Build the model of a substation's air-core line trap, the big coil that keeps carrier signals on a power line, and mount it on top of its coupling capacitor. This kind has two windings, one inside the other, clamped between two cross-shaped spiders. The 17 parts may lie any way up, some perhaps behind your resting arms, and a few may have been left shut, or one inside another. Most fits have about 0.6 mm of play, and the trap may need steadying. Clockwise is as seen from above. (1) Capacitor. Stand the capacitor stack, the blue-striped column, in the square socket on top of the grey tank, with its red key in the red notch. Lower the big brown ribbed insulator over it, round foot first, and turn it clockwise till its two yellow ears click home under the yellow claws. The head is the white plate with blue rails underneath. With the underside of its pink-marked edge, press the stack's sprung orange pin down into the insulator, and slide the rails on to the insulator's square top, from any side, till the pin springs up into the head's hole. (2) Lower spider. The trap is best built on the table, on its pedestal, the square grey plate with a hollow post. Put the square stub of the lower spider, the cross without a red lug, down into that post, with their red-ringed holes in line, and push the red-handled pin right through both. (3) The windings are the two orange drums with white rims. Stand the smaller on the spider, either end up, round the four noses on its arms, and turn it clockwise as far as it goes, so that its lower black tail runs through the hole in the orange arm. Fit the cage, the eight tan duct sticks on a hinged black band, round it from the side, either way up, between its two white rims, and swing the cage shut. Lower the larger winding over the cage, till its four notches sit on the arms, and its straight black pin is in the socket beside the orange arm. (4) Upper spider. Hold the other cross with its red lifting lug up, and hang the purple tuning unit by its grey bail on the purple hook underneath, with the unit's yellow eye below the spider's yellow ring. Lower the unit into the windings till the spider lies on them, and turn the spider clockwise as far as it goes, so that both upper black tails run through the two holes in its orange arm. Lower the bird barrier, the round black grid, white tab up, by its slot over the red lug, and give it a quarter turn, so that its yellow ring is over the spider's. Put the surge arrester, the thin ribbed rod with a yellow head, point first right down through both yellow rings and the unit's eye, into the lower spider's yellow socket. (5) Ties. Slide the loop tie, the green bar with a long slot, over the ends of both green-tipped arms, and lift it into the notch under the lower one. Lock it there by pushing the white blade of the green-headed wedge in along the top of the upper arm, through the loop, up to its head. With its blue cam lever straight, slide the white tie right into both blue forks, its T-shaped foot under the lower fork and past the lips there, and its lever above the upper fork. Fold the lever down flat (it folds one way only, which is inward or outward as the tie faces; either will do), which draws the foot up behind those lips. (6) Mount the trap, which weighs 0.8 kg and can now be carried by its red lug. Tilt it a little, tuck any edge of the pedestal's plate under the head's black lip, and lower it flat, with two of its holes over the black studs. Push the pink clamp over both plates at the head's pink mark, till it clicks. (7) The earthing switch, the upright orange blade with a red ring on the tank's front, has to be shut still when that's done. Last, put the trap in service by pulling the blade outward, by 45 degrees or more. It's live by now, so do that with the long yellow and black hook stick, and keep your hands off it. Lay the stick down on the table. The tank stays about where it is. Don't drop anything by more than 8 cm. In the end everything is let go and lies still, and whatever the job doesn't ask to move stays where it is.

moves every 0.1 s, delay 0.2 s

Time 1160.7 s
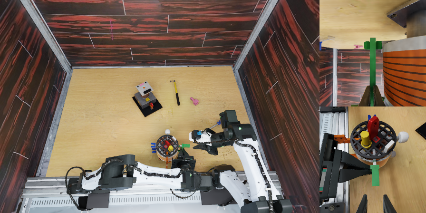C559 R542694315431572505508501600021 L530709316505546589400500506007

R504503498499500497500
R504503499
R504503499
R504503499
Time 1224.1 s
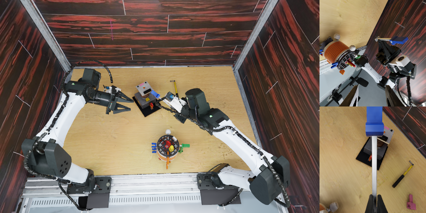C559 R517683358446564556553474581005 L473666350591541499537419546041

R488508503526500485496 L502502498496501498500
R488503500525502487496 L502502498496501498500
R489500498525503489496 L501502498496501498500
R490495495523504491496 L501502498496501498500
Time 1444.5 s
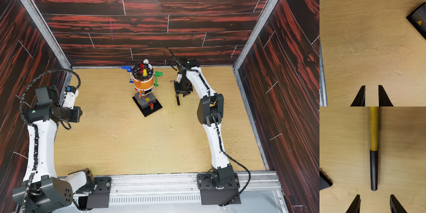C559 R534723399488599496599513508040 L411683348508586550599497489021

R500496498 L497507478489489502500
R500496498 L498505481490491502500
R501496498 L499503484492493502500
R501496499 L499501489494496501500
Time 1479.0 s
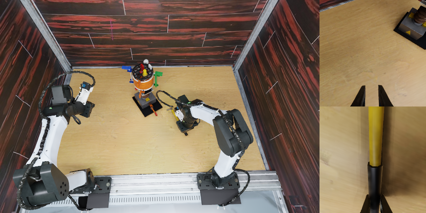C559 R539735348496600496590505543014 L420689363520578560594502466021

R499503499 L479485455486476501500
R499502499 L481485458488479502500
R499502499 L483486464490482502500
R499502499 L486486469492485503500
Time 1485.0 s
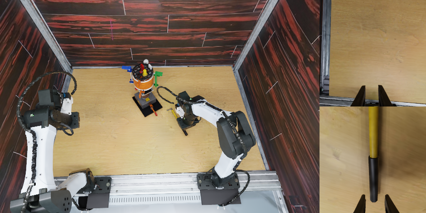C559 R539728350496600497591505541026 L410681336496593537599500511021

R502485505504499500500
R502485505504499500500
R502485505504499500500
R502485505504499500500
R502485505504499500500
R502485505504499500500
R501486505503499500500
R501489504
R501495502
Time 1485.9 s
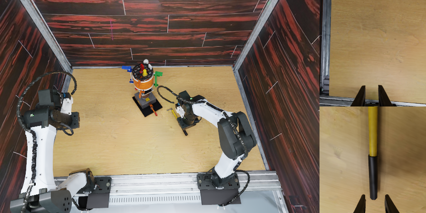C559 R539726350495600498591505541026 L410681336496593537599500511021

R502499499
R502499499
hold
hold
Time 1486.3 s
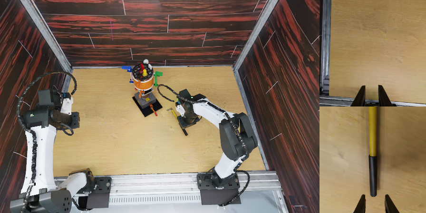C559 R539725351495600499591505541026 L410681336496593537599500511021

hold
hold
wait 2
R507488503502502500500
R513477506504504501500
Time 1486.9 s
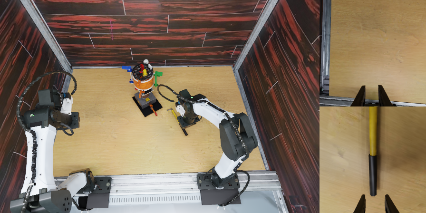C559 R539725350495600499591505542026 L410681336496593537599500511021

R527462509507508502500
R536453510510511503500
R545450504510514502500
R548451499510514502500
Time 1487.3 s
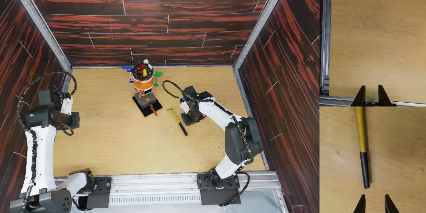C559 R544717353493600505593505536026 L410681336496593537599500511021

R549454492510514501500
R549456488511514500500
R546459482511514499500
R544460480511514499500
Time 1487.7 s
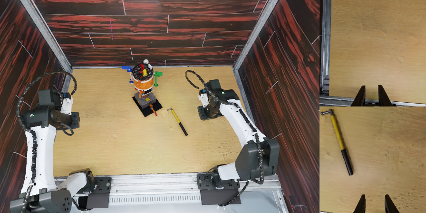C559 R561700353493598519598504519026 L410681336496593537599500511021

R537466479509513499500
R531472480508511498500
R519481485505507499500
R513486490503505499500
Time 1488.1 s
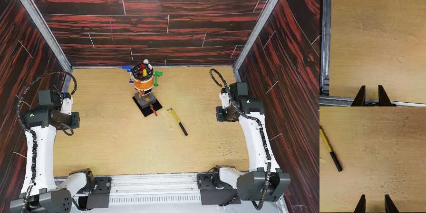C559 R577686346498594533600501502026 L410681336496593537599500511021

R506492498
R503497503
R501499505
R501499506
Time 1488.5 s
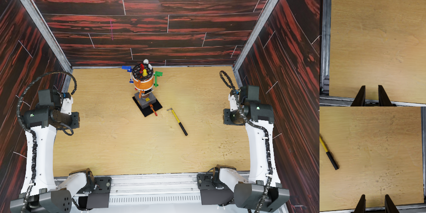C559 R581682341501593536600500496026 L410681336496593537599500511021

R501499507
R501499507
R501499507
R501499507
R501499507
R501499507
R501499507
R500499507
R500499505
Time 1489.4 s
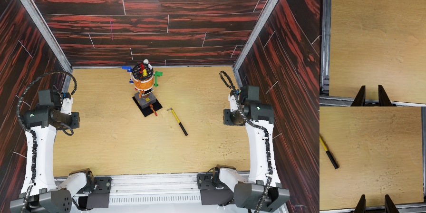C559 R581682341501593536600500496026 L410681336496593537599500511021

R500499503
R500499502
R500499502
R500499502
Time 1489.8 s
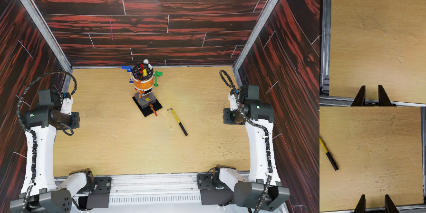C559 R581682342501593536600500496026 L410681336496593537599500511021

hold
hold
hold
hold
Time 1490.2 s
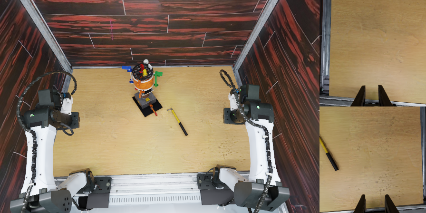C559 R581681342501593537600500496026 L410681336496593537599500511021

hold
hold
hold
hold
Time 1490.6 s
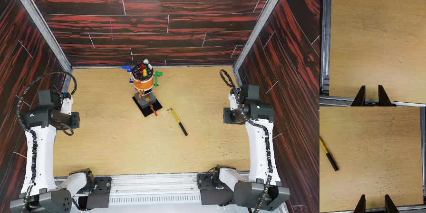C559 R581681343501593537600500496026 L410681336496593537599500511021

hold
hold
hold
hold
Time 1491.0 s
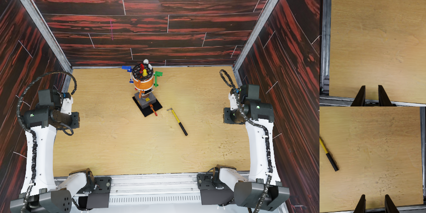C559 R581681343501593537600500496026 L410681336496593537599500511021

done
